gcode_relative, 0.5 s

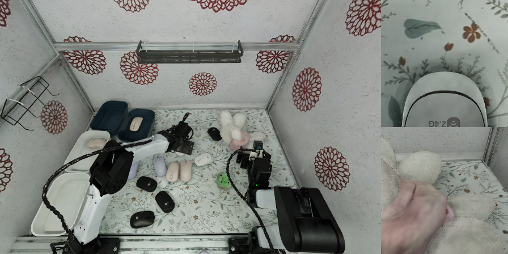R 361 -346 123, 95 -18 -24, -17 -98 7, 91. L 450 -22 27, 48 -16 -86, -30 -95 0, 84. Camera -59 -62 796, 64 0 -77, -1 -100 0

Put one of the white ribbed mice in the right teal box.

T2 G91 G1 X-0.1 Y0.1 Z0.1 A0.0 B0.0 C0.0 S84.7
